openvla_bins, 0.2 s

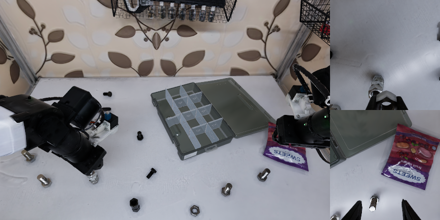R 322 74 516, 4 32 95, 99 8 -7, 50. L -184 138 514, 10 53 84, 84 41 -36, 23. Camera 571, 0 -68 -74

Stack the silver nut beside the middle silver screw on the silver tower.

128 128 128 128 128 128 134 121 132 128 128 128 126 31
